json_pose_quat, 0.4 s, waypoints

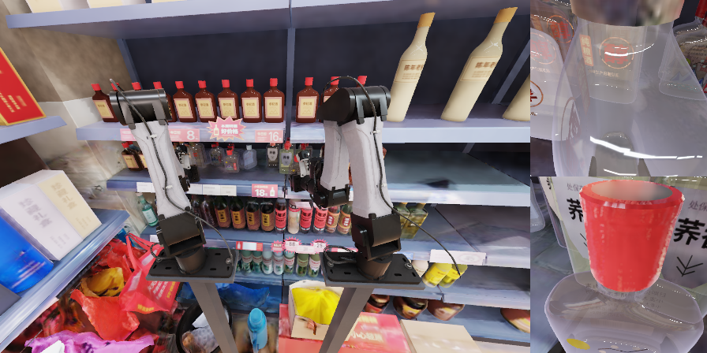R 376 -79 22, 90 32 -29, 33 -94 0, 61. L 402 370 38, 95 13 -30, 14 -99 1, 31. Camera -257 6 420, 84 6 -53, 5 -100 -3
{"right": {"position": [0.376, -0.079, 0.022], "rotation": [0.099, -0.790, -0.137, -0.589], "gripper": 0.061}, "left": {"position": [0.402, 0.370, 0.038], "rotation": [0.036, -0.804, -0.059, -0.590], "gripper": 0.031}}

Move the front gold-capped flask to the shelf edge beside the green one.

{"right": {"gripper": 0.051}, "left": {"position": [0.379, 0.384, 0.040], "rotation": [-0.017, -0.794, 0.027, -0.607], "gripper": 0.021}}
